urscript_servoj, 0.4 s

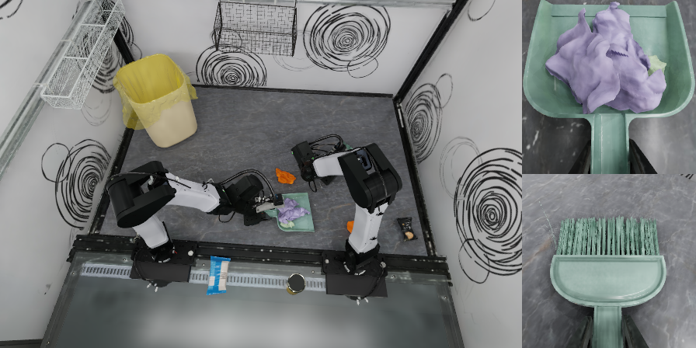R joints 29 109 50 -16 50 68, 351 -257 27, 52 -58 -63, -73 -68 3, 23. L joints -58 94 35 5 14 18, 147 -21 29, 9 -62 -78, -99 -14 0, 26. Camera -198 -13 945, 48 2 -88, 6 -100 1
servoj([0.5062, 1.9004, 0.8655, -0.2708, 0.8651, 1.1937]) # right
rq_move(191) # right
servoj([-1.0201, 1.6403, 0.6048, 0.0930, 0.2476, 0.3136]) # left
rq_move(183) # left

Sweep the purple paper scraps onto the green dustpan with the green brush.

servoj([0.5055, 1.9748, 0.8229, -0.0786, 0.9578, 1.1625]) # right
rq_move(255) # right
servoj([-1.0270, 1.6703, 0.5979, 0.1019, 0.2292, 0.3185]) # left
rq_move(255) # left
